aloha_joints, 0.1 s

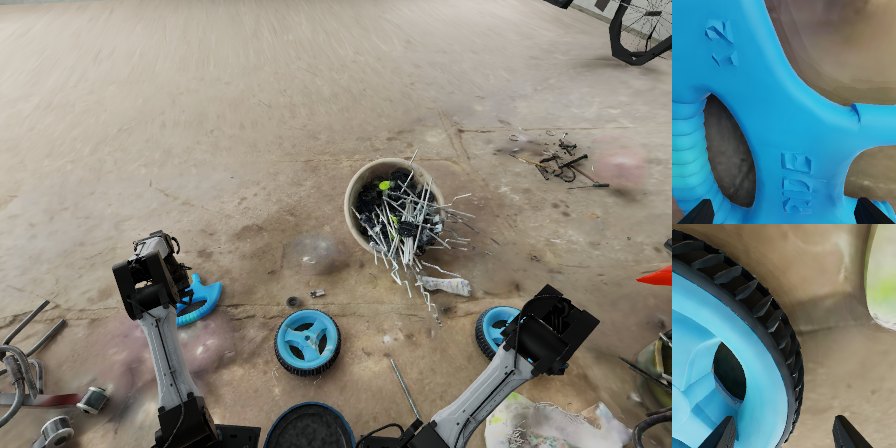R joints -48 143 91 -39 0 76, 284 -529 76, 0 1 -100, -82 57 1, 60. L joints 31 166 132 -59 0 -93, 429 475 54, -4 -2 -100, 82 56 -4, 84. Camera -81 -60 1009, 67 4 -75, 6 -100 0
[0.546, 2.891, 2.305, -1.032, 0.001, -1.629, 0.88, -0.843, 2.493, 1.589, -0.680, -0.004, 1.334, 0.63]

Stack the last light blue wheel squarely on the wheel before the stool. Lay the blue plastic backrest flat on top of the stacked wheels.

[0.550, 2.958, 2.332, -0.956, 0.006, -1.616, 0.89, -0.844, 2.580, 1.596, -0.591, -0.004, 1.324, 0.63]
